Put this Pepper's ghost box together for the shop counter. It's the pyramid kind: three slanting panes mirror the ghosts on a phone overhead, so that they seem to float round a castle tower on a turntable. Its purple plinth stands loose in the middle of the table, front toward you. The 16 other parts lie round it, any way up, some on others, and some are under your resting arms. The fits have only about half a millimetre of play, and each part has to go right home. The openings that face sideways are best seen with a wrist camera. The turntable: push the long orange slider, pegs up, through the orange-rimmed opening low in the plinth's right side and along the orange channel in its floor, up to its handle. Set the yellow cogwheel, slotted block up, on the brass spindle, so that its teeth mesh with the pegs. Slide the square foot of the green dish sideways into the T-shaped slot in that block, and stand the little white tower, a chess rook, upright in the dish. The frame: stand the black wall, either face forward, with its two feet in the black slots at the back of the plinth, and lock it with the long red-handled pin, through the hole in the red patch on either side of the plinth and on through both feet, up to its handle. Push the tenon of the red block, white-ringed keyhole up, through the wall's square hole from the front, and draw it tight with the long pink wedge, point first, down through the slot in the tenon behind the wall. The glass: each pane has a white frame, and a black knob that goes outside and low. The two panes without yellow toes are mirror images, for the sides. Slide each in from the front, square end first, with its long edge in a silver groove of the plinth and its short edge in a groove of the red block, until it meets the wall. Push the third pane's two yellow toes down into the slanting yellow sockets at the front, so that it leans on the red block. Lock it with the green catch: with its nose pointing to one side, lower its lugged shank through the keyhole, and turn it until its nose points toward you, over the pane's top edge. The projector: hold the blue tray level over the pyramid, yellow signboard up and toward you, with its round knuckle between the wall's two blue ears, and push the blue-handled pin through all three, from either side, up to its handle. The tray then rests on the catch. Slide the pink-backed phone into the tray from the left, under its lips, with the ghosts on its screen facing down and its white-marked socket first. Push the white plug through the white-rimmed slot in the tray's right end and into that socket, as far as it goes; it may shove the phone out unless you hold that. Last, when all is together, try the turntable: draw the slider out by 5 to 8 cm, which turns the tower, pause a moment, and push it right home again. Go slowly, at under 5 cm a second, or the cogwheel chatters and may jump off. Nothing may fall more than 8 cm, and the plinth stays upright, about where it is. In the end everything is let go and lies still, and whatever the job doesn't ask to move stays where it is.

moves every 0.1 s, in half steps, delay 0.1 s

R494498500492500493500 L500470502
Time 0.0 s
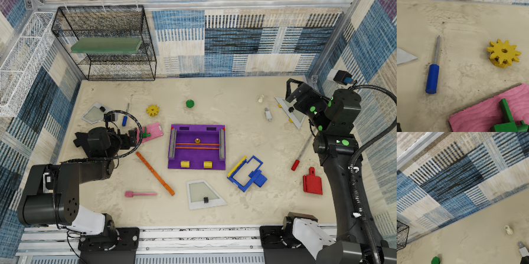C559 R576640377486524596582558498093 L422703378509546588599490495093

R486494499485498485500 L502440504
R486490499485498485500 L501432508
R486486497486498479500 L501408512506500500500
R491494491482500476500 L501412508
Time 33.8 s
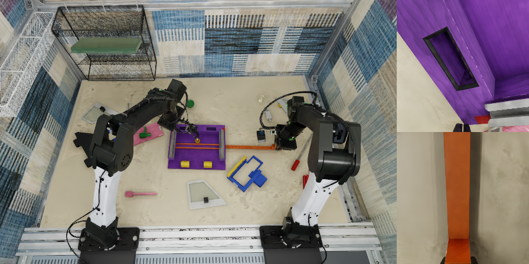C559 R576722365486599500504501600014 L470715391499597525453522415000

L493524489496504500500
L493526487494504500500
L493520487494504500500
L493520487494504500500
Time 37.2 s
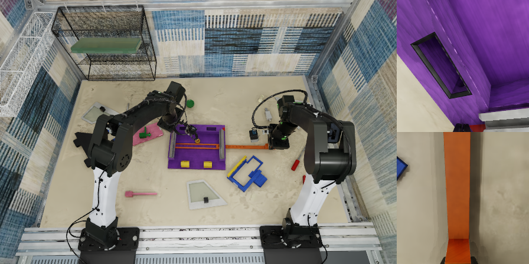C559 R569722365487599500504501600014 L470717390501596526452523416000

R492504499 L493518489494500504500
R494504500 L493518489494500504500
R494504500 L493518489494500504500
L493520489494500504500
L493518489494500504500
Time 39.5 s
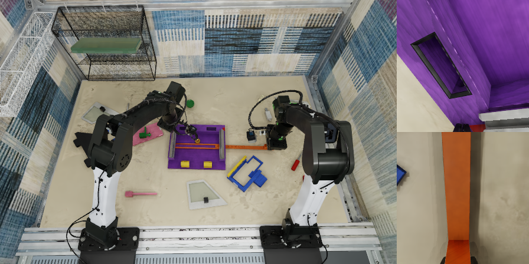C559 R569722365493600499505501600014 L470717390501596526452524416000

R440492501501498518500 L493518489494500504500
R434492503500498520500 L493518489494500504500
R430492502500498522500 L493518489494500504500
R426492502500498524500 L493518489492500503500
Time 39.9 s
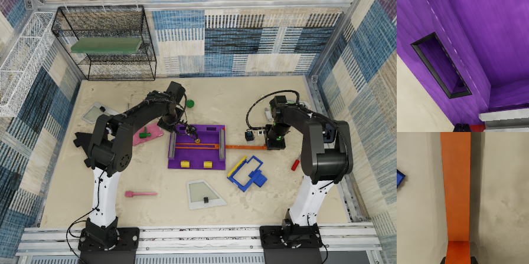C559 R568722365496600500505501600014 L470717390501596526452524416000

R424492502500498526500 L493518489492500503500
R426492502500498526500 L495518490494500504500
R424492502500498528500 L495518490494500502500
R422492502500496528500 L495518490494500502500
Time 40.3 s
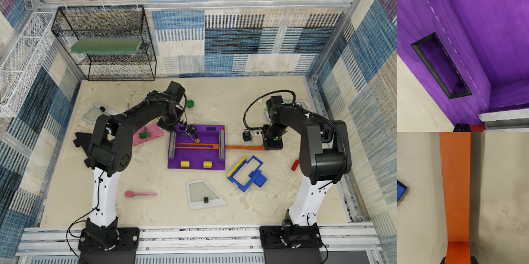C559 R566722365498600500506501600014 L470717391501596526452524416000

R426492502500496528500 L495518488492500503500
R428492502500496528500 L495518488492500503500
R432492503500496530500 L497518488492500503500
R434492503500496530500 L497518490494500502500
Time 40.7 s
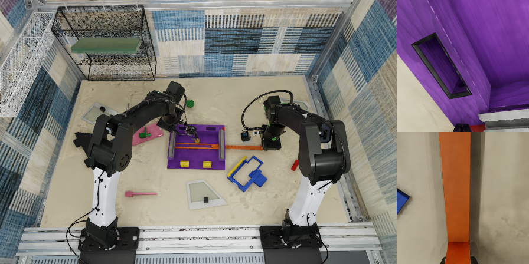C559 R565722365499600500506500600014 L470717391501596526452524416000

R436492503500496530500 L497518490494502502500
R438492503500496530500 L497518490494500502500
R438492503500494530500 L497518488492500503500
R440492503500494530500 L495518488492500503500
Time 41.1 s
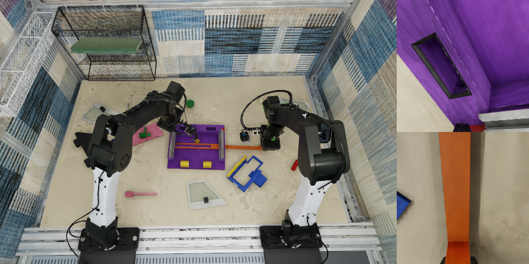C559 R564722365499600500506501600014 L470717391501596526452524416000

R442492503500496530500 L497518488492500503500
R442492503500494530500 L497518490494500502500
R446492504500496528500 L497518490494500502500
R450492504500496528500 L497518490494500502500
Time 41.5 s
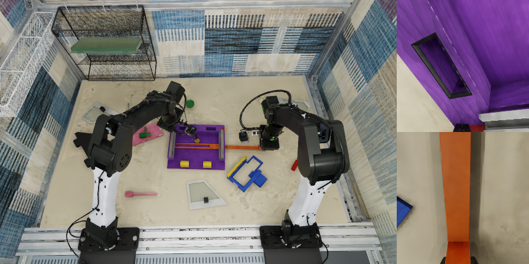C559 R563722365498600500506500600014 L470717391501596526452524416000

R452492502498496526500 L497518488492500503500
R458492503498496524500 L497518488492502503500
R492496501497500510500 L497518488492502503500
R512500499 L497518488494500502500
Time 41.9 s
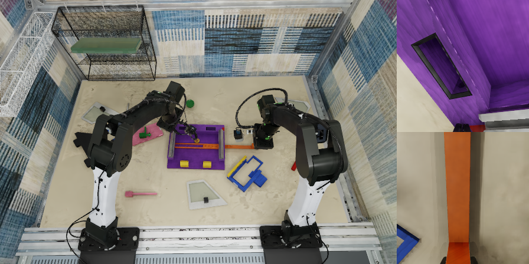C559 R554721365486599501504500600014 L470717391501596526452524416000

R518502499 L497518488494500502500
R516504499 L497518488494500502500
R514504497 L497518488492502501500
R514504497498498494500 L497518488492500501500
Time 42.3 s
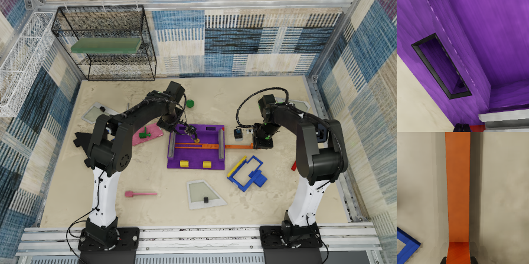C559 R554721365483599500504501600014 L470717391501596526452524416000

R514504497500500494500 L497518488492500501500
R514504497498500494500 L497518488492500501500
R514504497498500494500 L497518488492502501500
R514502497500500494500 L497518488492502501500
R506502498500500494500 L497518488492502501500
R498500498500500494500 L497518488492500501500
R488500497500500494500 L497518488492500501500
R478500498500500494500 L497518488492500501500
R472500500500502494500 L497518488492500501500
R462500499500502494500 L497518488492500501500
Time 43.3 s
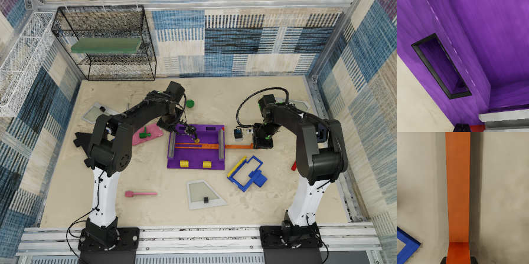C559 R554721365483599500504501600014 L470717391501596526452524416000

R452500500 L497518488492500501500
R442500501 L497518488492500501500
R442500501 L497518488492500501500
R448500500 L497518488492500501500
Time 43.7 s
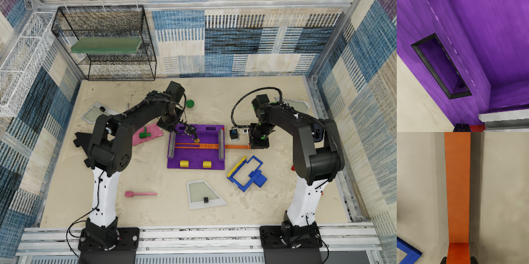C559 R551721366488599500504501600014 L470717391501596526452524416000

R452502500500502506500 L499518488494500502500
R460500501500502506500 L499518490494500502500
R460502501500502506500 L499518490494500502500
R460500501 L497518488494502502500
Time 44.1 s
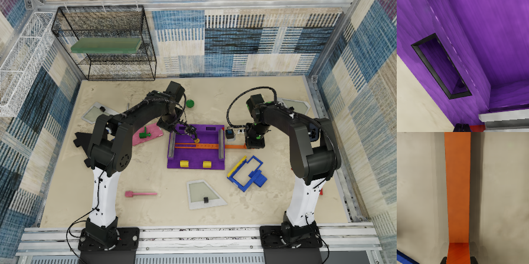C559 R547721366488599500504501600014 L470717391501596526452524416000

R458500501 L497518488494502502500
R460500501 L497518488492500501500
R466502499 L497518488492500501500
R470502500 L497518488494500502500
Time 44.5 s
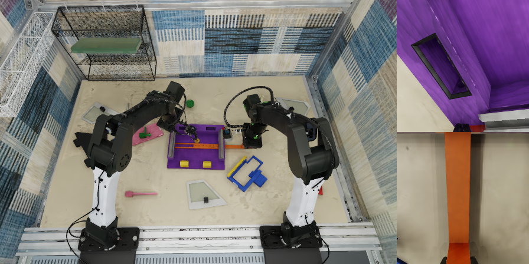C559 R544721366488599500504501600014 L470717391501596526452524416000

R474500500 L499518488494500502500
R476500500 L499518488494500502500
R478500500 L497518488492502501500
R478500500 L497518488492502503500
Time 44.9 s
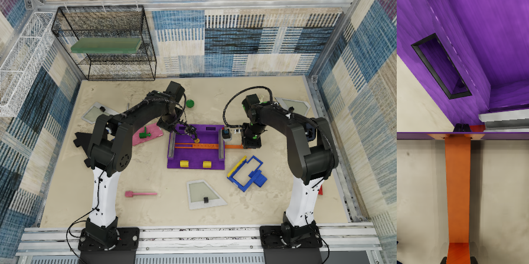C559 R543721366488599500504501600014 L470717391501596526452524416000

R480500500 L497518488494500502500
R486500499 L499516490494500502500
R494500500 L499518490494500502500
L497518488494500502500
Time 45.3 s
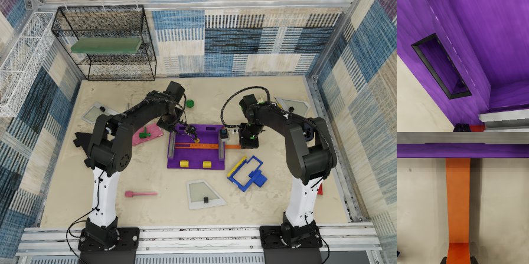C559 R541721366486599500504500600014 L470717391501596526452524416000

L497518488494502502500
L497518488492502501500
L497518488492500501500
L497518488492500501500
L499518488494500502500
L499516490494500502500
R494498500 L499518490494500502500
R490498499 L497518488494502502500
R482498501 L497518488494502502500
R472498500 L497518488492500501500
R468498501 L497518488492500501500
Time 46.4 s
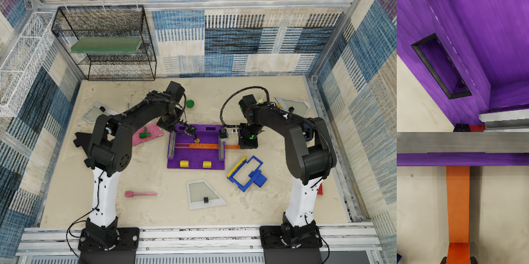C559 R540721366485599500505501600014 L470717391501596526452524416000

R466498501 L497518488494500502500
R470500502 L499518488494500502500
R470500502 L499518488494500502500
R472500500 L497518488492500501500
